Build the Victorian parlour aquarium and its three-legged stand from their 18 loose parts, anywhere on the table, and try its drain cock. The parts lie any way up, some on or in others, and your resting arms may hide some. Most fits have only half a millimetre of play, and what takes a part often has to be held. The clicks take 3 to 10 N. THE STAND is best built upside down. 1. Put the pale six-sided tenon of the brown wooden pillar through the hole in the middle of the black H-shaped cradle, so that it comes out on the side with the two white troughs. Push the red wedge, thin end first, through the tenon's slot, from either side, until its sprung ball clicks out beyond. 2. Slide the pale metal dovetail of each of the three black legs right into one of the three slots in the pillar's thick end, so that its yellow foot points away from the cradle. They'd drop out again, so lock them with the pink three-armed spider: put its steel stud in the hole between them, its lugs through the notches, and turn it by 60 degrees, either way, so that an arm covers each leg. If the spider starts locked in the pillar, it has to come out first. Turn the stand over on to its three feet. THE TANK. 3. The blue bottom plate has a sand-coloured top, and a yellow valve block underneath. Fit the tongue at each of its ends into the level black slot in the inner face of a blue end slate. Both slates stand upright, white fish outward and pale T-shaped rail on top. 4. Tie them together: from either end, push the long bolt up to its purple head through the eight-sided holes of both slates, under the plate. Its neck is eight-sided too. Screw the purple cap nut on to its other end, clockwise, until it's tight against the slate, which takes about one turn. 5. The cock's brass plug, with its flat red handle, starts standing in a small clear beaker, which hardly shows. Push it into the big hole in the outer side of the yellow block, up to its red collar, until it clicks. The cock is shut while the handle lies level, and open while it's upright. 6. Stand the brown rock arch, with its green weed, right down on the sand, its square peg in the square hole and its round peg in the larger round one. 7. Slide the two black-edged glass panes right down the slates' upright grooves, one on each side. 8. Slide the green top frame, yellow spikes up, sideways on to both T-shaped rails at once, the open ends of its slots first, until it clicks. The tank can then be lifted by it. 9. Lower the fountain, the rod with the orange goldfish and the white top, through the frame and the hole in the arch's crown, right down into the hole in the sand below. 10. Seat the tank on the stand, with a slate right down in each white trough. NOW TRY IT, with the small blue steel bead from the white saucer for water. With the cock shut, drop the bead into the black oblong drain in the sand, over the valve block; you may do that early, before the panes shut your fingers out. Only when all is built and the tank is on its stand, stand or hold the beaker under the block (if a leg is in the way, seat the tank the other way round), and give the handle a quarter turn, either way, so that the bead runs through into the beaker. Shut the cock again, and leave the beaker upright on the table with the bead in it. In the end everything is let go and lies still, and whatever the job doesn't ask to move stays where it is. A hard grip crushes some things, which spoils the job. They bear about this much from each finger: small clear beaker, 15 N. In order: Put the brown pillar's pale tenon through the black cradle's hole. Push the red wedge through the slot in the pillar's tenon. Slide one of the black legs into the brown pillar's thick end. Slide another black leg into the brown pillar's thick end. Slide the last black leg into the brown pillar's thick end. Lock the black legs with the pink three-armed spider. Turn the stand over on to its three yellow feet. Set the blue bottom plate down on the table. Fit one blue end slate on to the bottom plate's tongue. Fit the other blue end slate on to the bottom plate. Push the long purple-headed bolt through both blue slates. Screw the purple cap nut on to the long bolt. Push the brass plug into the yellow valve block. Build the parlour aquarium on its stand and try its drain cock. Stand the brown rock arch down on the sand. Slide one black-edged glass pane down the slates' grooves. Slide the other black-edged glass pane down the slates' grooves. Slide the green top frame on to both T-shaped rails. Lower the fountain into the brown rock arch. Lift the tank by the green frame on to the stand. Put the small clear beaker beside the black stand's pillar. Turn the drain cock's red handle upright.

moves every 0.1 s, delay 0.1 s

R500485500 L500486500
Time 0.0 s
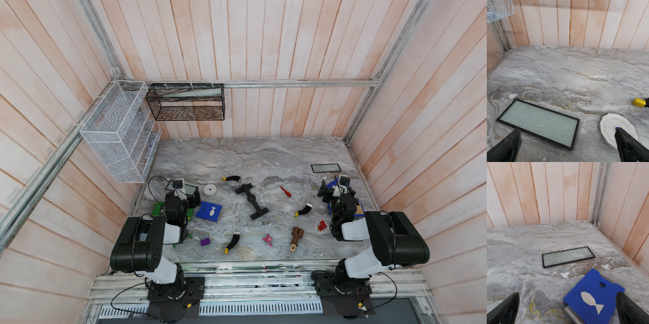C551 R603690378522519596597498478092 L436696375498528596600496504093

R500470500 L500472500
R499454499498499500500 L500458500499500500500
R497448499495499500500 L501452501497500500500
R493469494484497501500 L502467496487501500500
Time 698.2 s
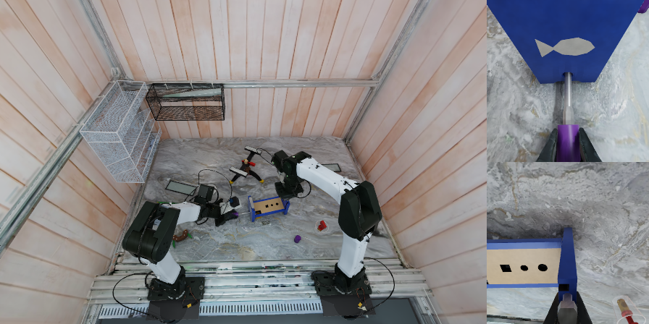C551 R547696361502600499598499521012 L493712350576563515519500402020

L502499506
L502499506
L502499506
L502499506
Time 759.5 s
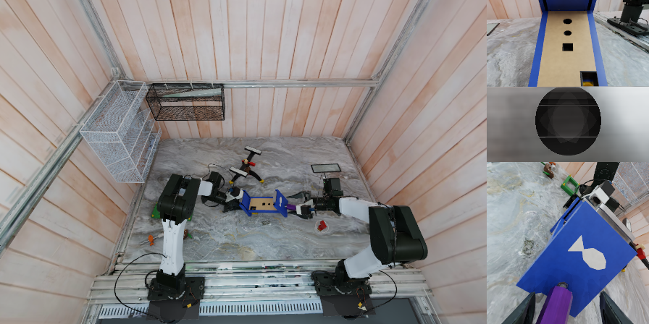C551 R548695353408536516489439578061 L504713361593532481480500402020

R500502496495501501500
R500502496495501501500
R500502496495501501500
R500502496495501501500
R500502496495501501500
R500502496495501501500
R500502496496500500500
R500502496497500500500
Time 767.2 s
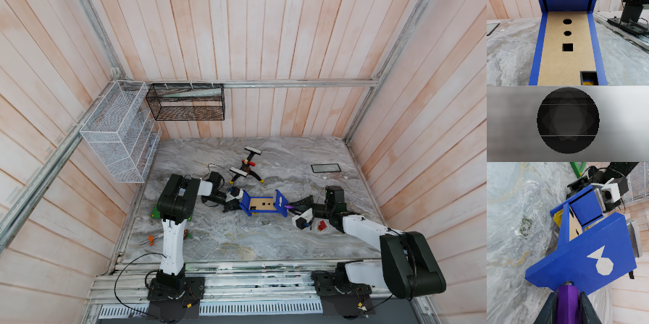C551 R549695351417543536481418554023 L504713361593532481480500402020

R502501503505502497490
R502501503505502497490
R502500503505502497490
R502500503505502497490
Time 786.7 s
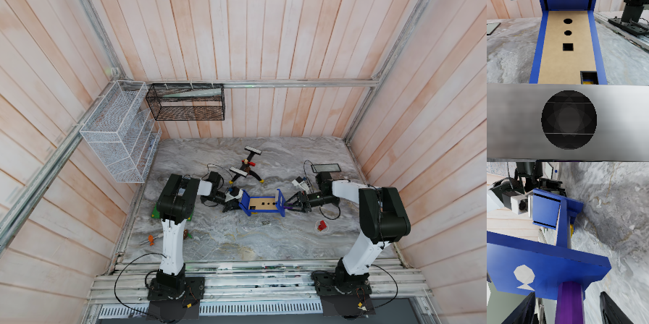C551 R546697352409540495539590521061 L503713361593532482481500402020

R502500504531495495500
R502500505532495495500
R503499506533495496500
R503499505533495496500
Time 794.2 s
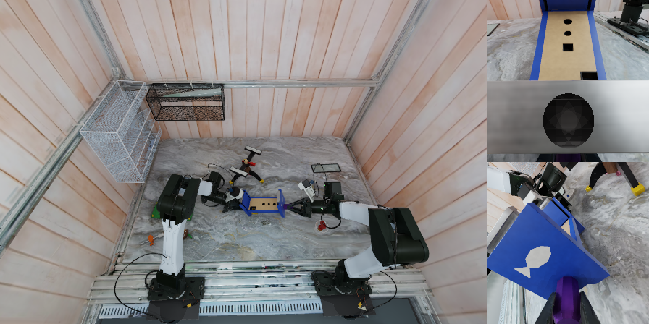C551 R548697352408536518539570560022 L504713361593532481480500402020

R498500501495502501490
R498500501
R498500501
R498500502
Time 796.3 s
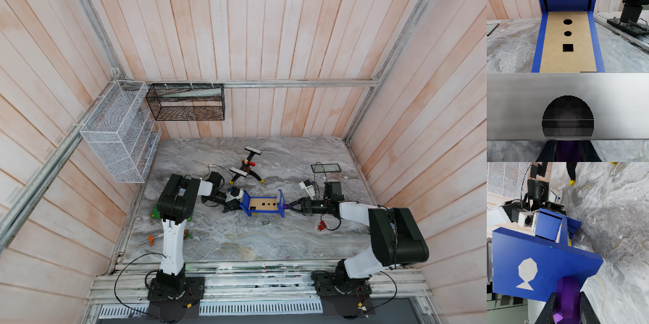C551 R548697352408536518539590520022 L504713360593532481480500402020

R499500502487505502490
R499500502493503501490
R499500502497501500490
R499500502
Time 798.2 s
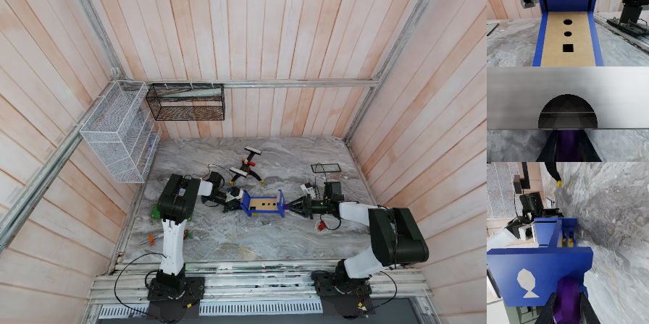C551 R548697352408536518534593490022 L504713360593532481480500402020

R499500503485506502490
R499500503491504501490
R499500503496502500490
R500500503
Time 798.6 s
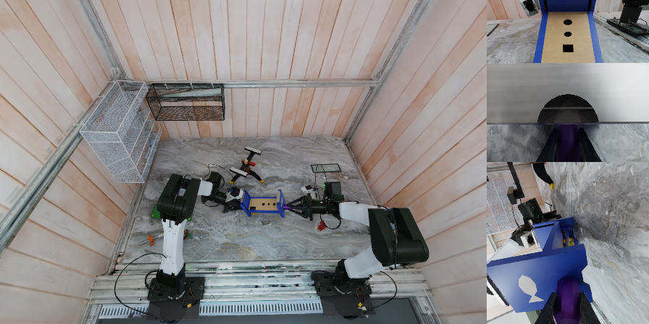C551 R548697352408536517530591473022 L504713360593531481480500402020

R500500503
R499500503
R499500503
R500500503
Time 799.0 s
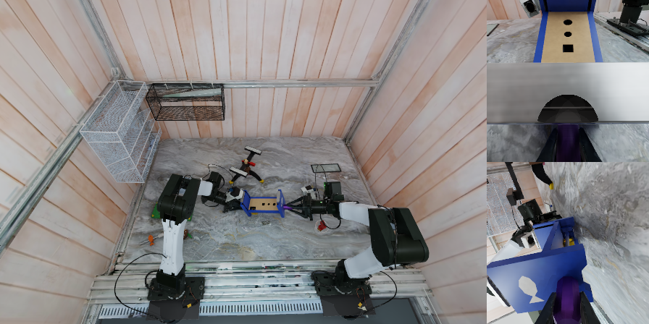C551 R548697352408536517530591472022 L504713360593531481480500402020

R500500503
R500500503
R499500503
R499500503
R500500503
R500500503496502500490
R499500503490504501490
R499500503484506503490
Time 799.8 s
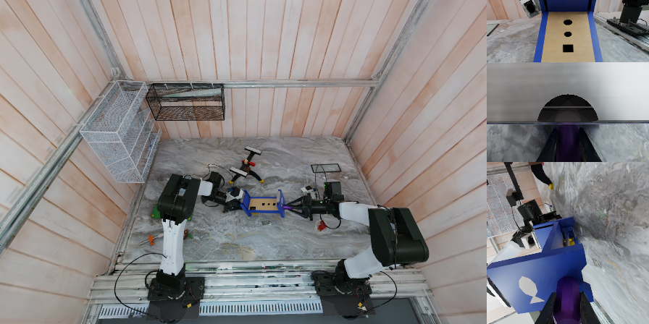C551 R548697352408536517529590469022 L504713360593531481480500402020

R499500503481507503490
R499500503480508503490
R499500503479508504490
R500500503485506502490
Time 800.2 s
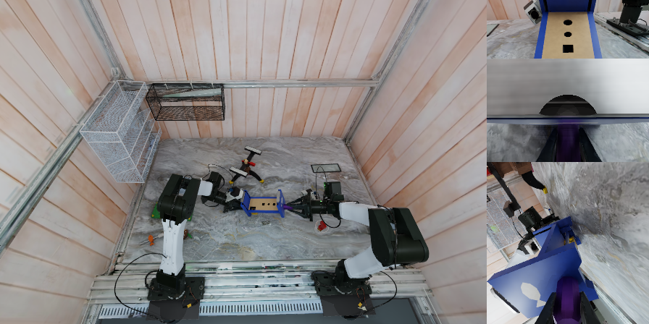C551 R548697352408536517523583450022 L504713360593531481480500402020

R500500503491504501490
R500500503496502500490
R500500503
R500500503
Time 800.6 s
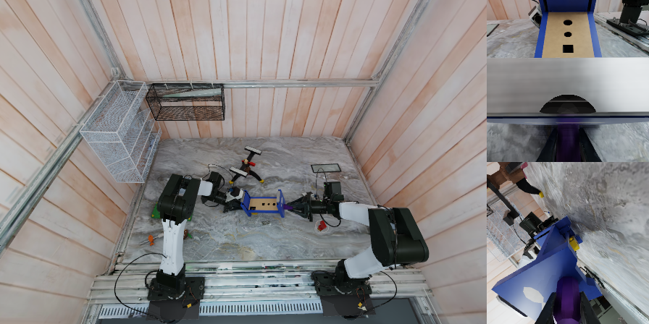C551 R548697352408536517520579443022 L504713360593531481480500402020

R499500503
R499500503
R500500503
R500500503
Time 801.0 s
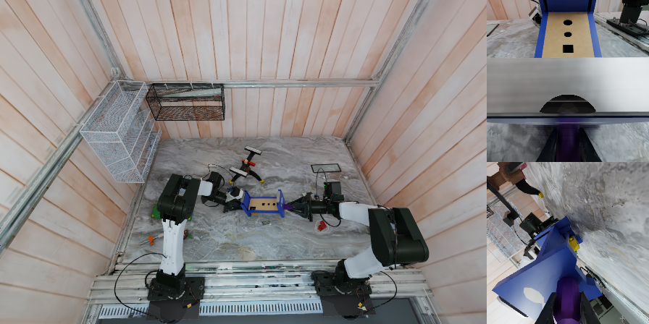C551 R548697352408536517520579442022 L504713360593531481480500402020

R500500503
R500500503
R500500503
R500500503
R499500503496502500490
R499500503490504502490
R499500503484506503490
R499500503481507503490
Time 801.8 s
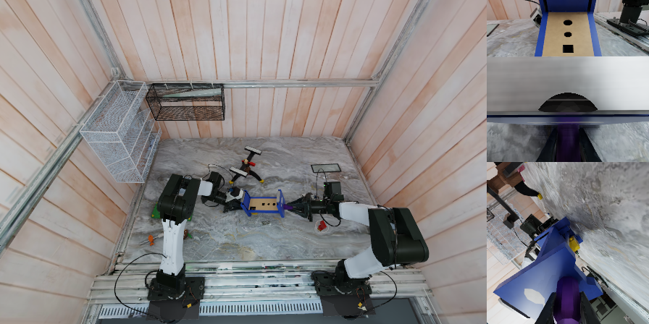C551 R548697352408536517518576437022 L504713360593531481480500402020

R499499503480508504490
R499499503479508504490
R499499503484506503490
R500499503491504502490
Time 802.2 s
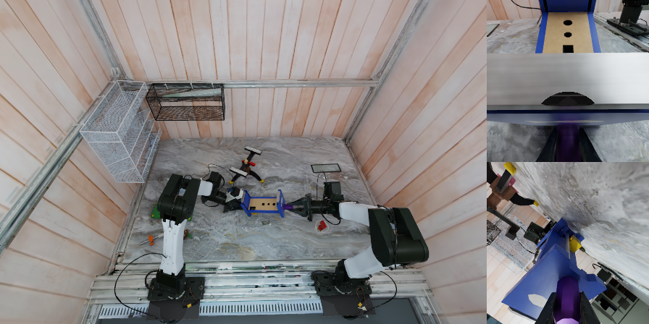C551 R548697352408536517509561422022 L504713360593531481480500402020

R500499503495502501490
R500499503
R499499503
R500499503
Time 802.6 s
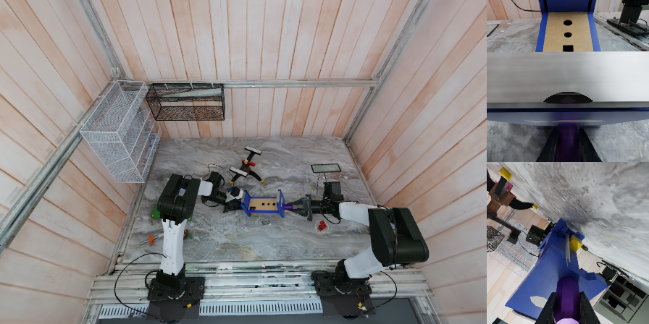C551 R548697352408536517508558419022 L504713360593531481480500402020

R500499503
R500499503
R500499503
R499499503
R500499503
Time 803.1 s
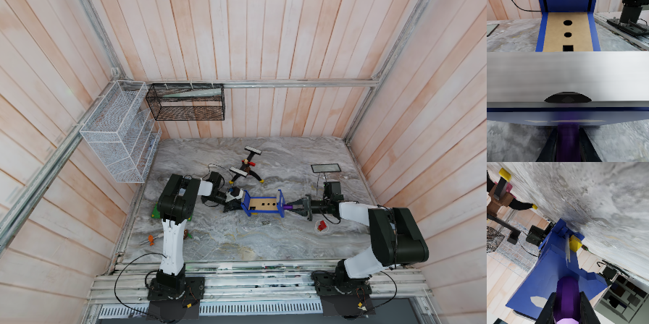C551 R548697352408536517508558419022 L504713360593531481480500402020

R500499502
R500499502
R500499501501500500518
R500500501501500500518
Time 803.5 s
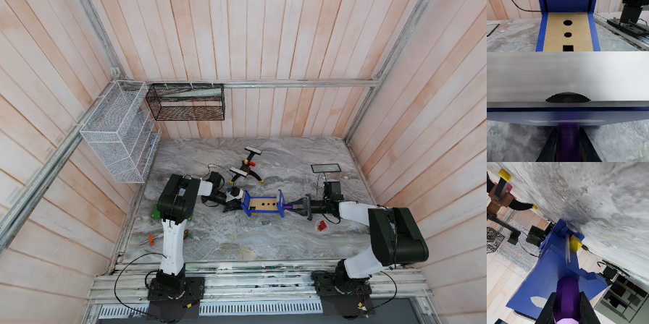C551 R548697352408536517507558419025 L504713360593531481480500402020

R500500501501500500515
hold
hold
hold
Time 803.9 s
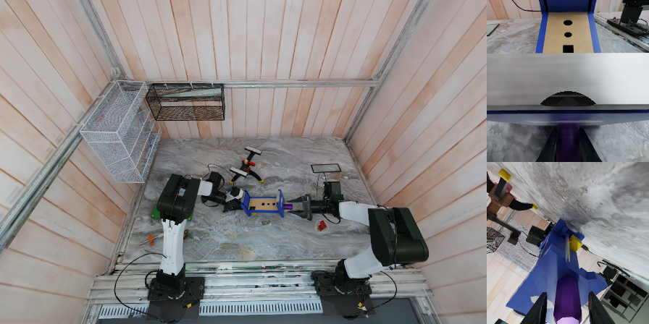C551 R548697352408536517507557419040 L504713361593531481480500402020

R500500500522492496500
R500500501542485492500
R500500501560478489500
R500500500569474487500
R500500500574473486500
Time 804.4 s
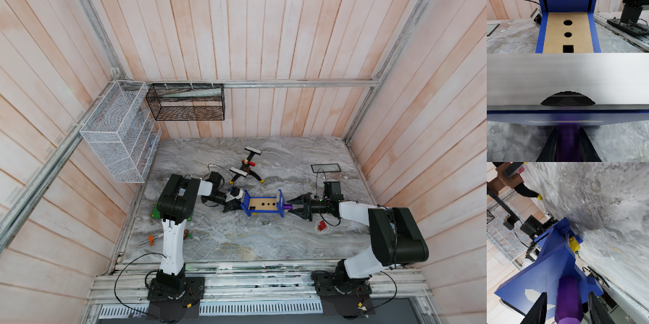C551 R548697352408536517521581445040 L504713361593531481480500402020

R500500500576472485500
R500500500577471485500
R500501499577471485500
R500500499557479489500
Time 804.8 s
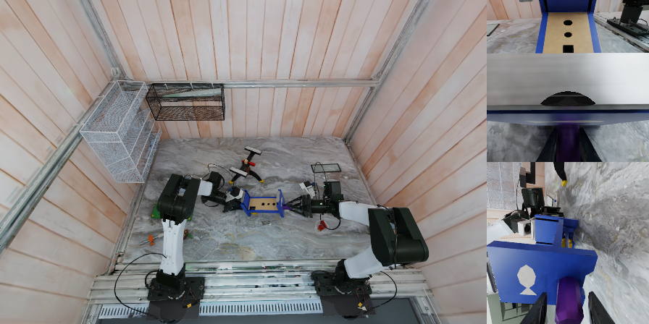C551 R548697352409536518539591516040 L504713361593531481480500402020

R500501499536487493500
R500501499519493496500
R500501499510496498500
R500501499506498499500
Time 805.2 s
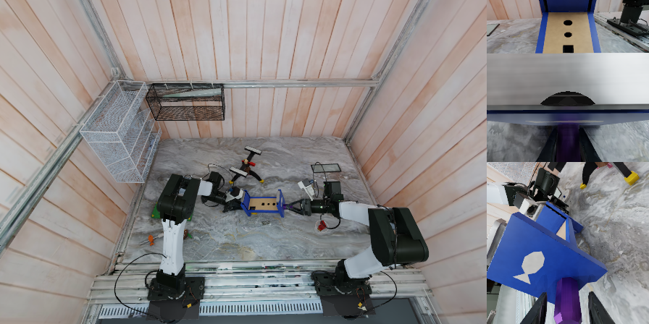C551 R548697352409536518540575552040 L504713361593531481480500402020

R500501499504498499500
hold
hold
hold
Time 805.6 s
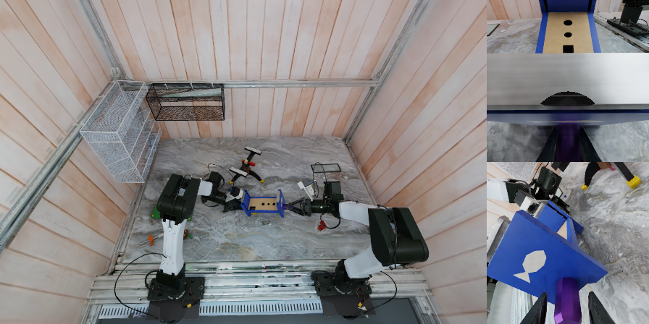C551 R548697352409536518540573556040 L504713361593531481480500402020

hold
hold
hold
hold
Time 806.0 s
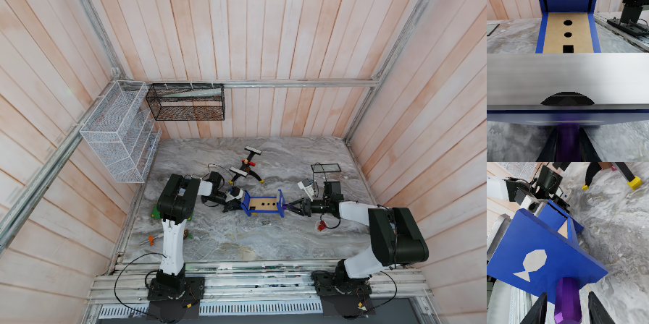C551 R548697352409536518540572557040 L504713361593531481480500402020

hold
R500500499499500500469
R500500500499501500469
R500500500499501500483
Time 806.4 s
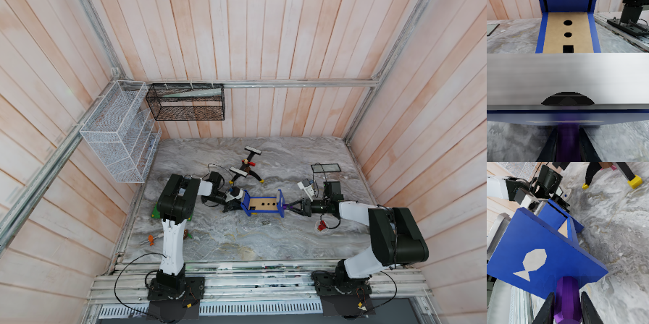C551 R548697352409536518540572556022 L504713361593531481480500402020

R500500500499500500487
R500500500499501500487
R500500500500501500487
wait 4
R500500500495502501490
R500500500490504502490
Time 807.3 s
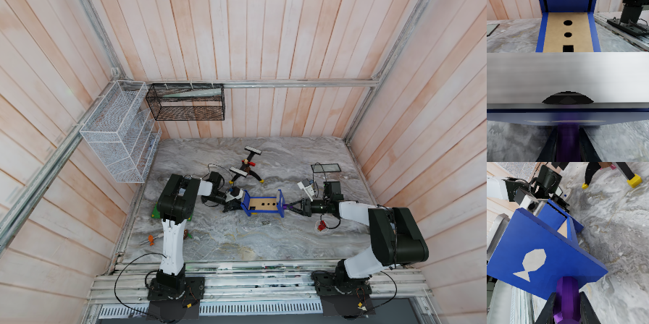C551 R548697352409536518540573555022 L504713361593531481480500402020

R500500500486505503490
R500500500484506504490
R500500500482507504490
R500500500481507504490
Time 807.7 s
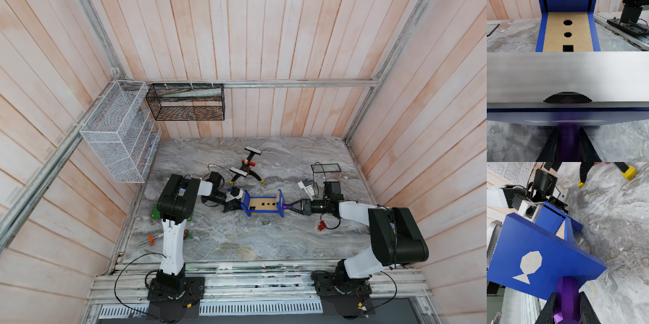C551 R548697352409536518541581543022 L504713361593531481480500402020

R500500500481507504490
R500500500481507504490
R500500500485506503490
R500500500489504503490
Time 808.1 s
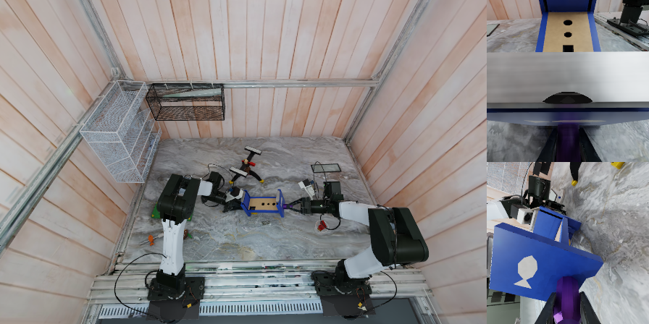C551 R548697352409537518540587529022 L504713361593531481480500402020

R500500500492503502490
R500500500494502502490
R500500500495502501490
R500500500489504502490
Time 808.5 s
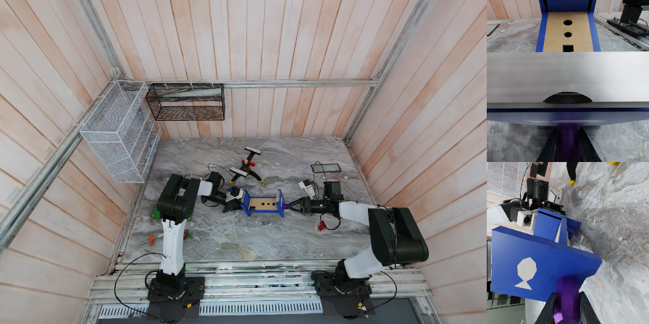C551 R548697352409537518540588527022 L504713361593531481480500402020

R500500500484506503490
R500500500480508504490
R500500500477509505490
R500501499474510505490
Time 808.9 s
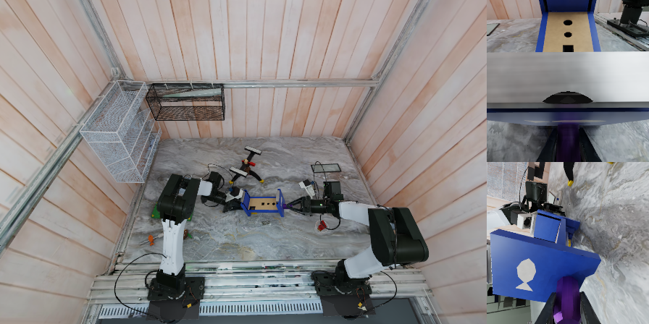C551 R548697352409536518539590519022 L504712361593531481481499402020

R500501498472510506490
R500501498476508505490
R501502497479507504490 L501501502503501500490
R501503496482505503490 L501501502504501500490
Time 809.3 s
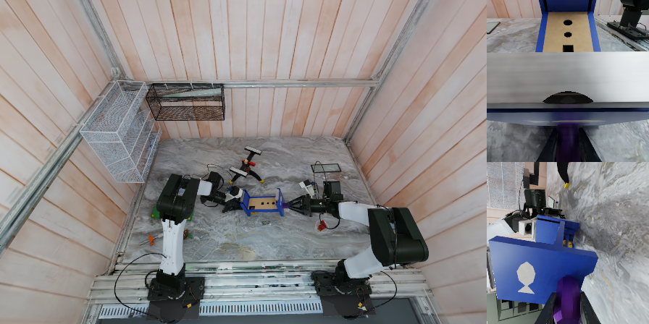C551 R547696353408536519538592508022 L503712360593531481481496402020

R500503495483505503490 L501501502504501501490
R500503495484504503490 L501502503505501500490
R501503495484504503490 L501502503505501500490
R501503495484504502490 L501502503505501500490
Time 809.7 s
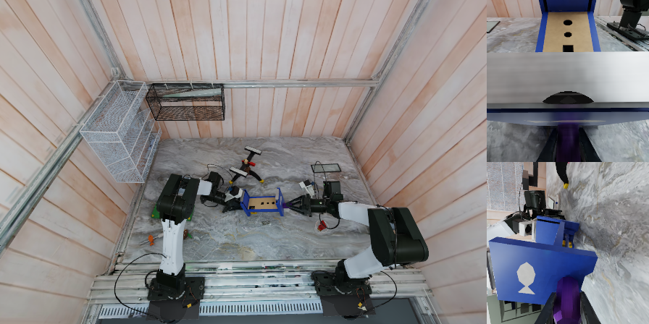C551 R547696353408536519537592507022 L503712360593531481481495402020

R500503495485504502490 L501502503505501500490
R500503495485504502490 L501502503505501500490
R501503495485504502490 L501502503505501500490
R501503495485504502490 L501502503505501500490
R501503495485504502490 L501502503505501500490
R501503495485504502490 L501502503505501500490
R501503495492501501490 L501501503505501500490
R501503495500498499490 L501502503505501500490
R501503495 L501501503504500500490
R501503496 L501501502503500500490
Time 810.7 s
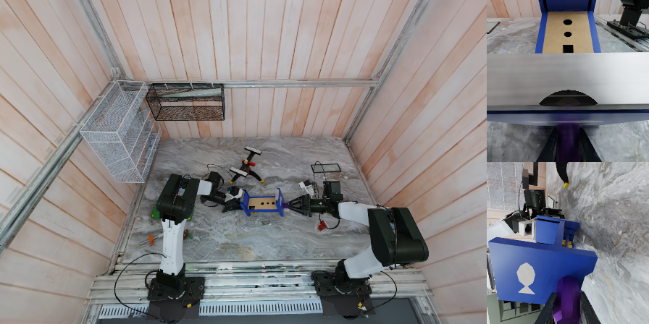C551 R547697353408536519538592510022 L503712361593532481481499402020

R501502496496500500490
R501502496495500501490
R501502496495501501490
R501502496495501501490
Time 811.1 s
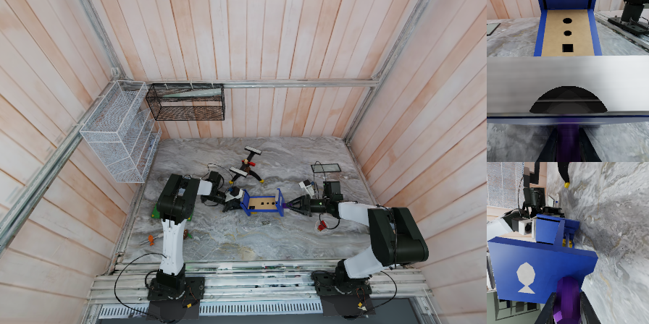C551 R547697353409536519538592511022 L504713361593532482480501402020

R501502496495501501490
R501502496495501501490
R501502496495501501490
R501502496495501501490
R500502496495501501490
R500502496495500501490
R501502496495500501490
R501500499497500500528
R501498502499500500528
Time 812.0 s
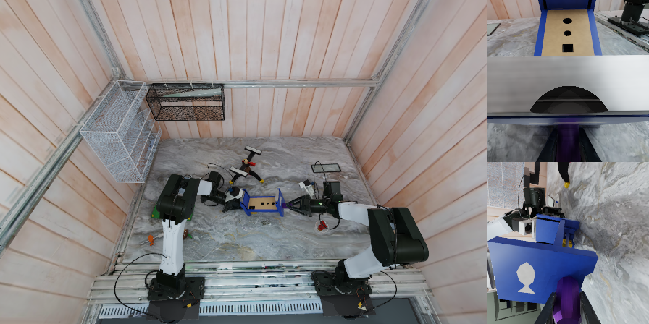C551 R547697353409536519538592510026 L504713361593532482480501402020

R501497503501500500520
R501495505505499500500
R501495506506499500500
R501495506506499499500
